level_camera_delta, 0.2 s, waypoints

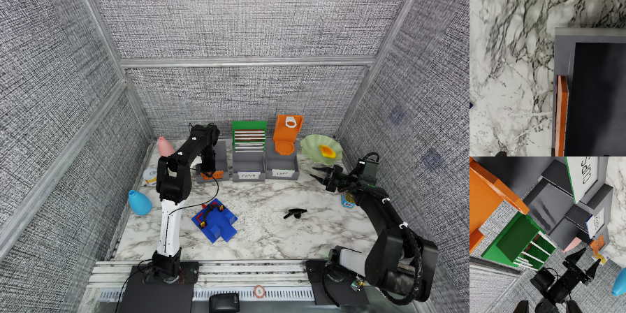R 320 653 481, -65 37 67, -33 65 -68, 24. L -135 756 573, -3 100 -2, -11 2 99, 60. Camera 856, -1 75 66, 100 2 0

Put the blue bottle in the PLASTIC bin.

R500500500500500500501 L458464479501502507501
